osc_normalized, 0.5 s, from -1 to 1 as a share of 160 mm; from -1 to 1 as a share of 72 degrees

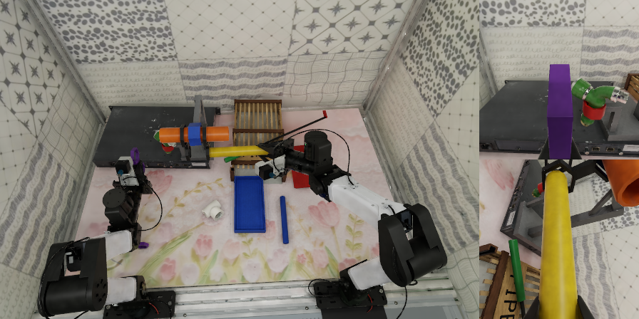R 375 -74 224, 56 79 -26, 43 -1 90, 30. L 375 311 182, 100 -4 -1, -4 -100 -1, 10. Camera -138 5 928, 57 -1 -82, -5 -100 -2

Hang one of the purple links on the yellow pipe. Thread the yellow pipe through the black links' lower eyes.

[-0.002, 0.036, -0.001, 0.000, 0.000, 0.000, 1.00, -0.001, 0.000, -0.002, 0.000, 0.000, 0.000, 1.00]
